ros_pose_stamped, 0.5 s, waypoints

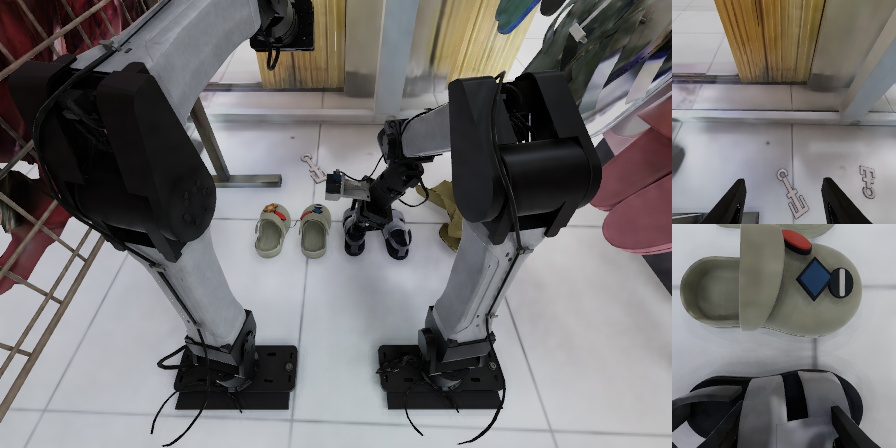R 300 -40 39, 1 50 -87, 100 -3 -1, 54. L 493 86 340, 86 0 -52, 0 -100 0, 55. Camera -113 -1 561, 61 1 -79, 0 -100 -1
right_pose: {position: {x: 0.2999, y: -0.0399, z: 0.0385}, orientation: {x: -0.695, y: -0.672, z: -0.182, w: 0.181}}
right_gripper: {position: 0.0538}
left_pose: {position: {x: 0.4927, y: 0.0864, z: 0.3405}, orientation: {x: 0.871, y: -0.002, z: 0.491, w: 0.000}}
left_gripper: {position: 0.0554}

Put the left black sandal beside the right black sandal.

right_pose: {position: {x: 0.3001, y: -0.0398, z: 0.0403}, orientation: {x: -0.694, y: -0.672, z: -0.184, w: 0.180}}
right_gripper: {position: 0.0397}
left_pose: {position: {x: 0.4928, y: 0.0861, z: 0.3404}, orientation: {x: 0.871, y: -0.002, z: 0.491, w: 0.000}}
left_gripper: {position: 0.0564}
